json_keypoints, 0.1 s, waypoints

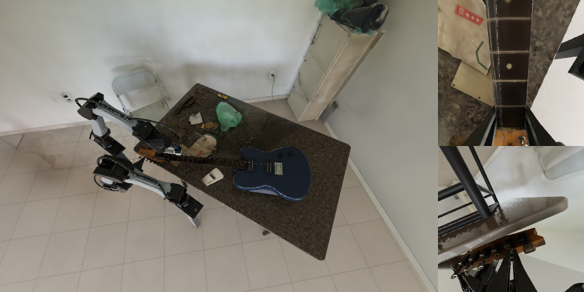R 41 40 20, 97 25 -7, -20 91 36, 6. L 138 -103 62, 15 -29 -95, -89 -45 0, 40. Camera -112 -614 988, 43 30 -85, 58 -82 1
{"right": {"points": [-75.2, 10.6, 29.1, 43.5, 28.3, 15.8, 38.2, 51.9, 25.1]}, "left": {"points": [120.4, -67.9, 175.5, 111.0, -116.4, 62.0, 164.9, -89.4, 62.0]}}

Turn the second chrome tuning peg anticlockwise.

{"right": {"points": [-75.7, 10.1, 29.2, 42.9, 29.8, 22.5, 37.9, 48.7, 18.6]}, "left": {"points": [120.3, -67.4, 175.4, 115.5, -114.2, 62.1, 160.4, -91.5, 62.1]}}
